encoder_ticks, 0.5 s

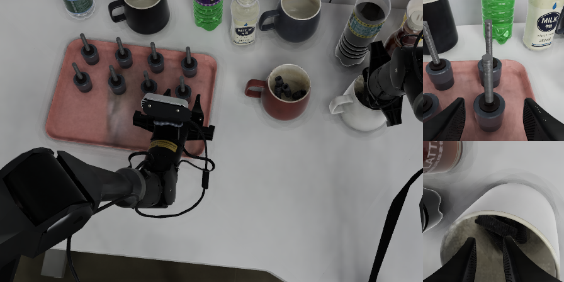R joints 3 119 -86 -1 45 75, 468 -271 76, 29 2 -96, -90 -33 -28, 21. L joints -44 124 -51 -48 -53 18, 418 75 56, 92 -8 -39, -9 -100 -1, 49. Camera 21 -26 950, 34 4 -94, 12 -99 0
2080,3404,1069,2031,2557,2902,21,1547,3453,1467,1496,1442,2250,49

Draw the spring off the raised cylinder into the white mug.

2081,3330,1067,2033,2632,2907,23,1726,3197,1644,2064,1702,1786,50
